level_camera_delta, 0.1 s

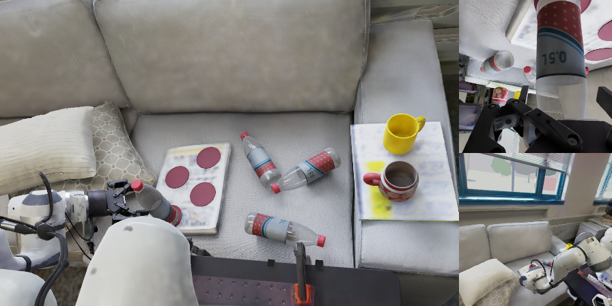R -496 902 457, 78 57 25, -36 8 93, 84. Camera 1069, -22 82 53, 97 26 0

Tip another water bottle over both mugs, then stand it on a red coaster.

R464446487499500501499
